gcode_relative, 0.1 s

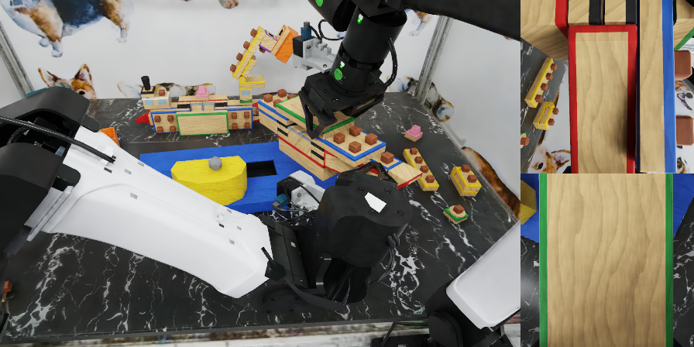R 283 -170 209, 28 13 -95, 50 -87 3, 64. L 180 -212 185, 88 -47 -9, 12 4 99, 32. Camera -158 -35 505, 74 -4 -67, -6 -100 0

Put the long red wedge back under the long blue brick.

T1 G91 G1 X-0.9 Y-0.4 Z0.4 A0.1 B0.1 C0.5 S23.5
T2 G91 G1 X-0.1 Y0.8 Z0.1 A-0.4 B-0.8 C-0.7 S0.0
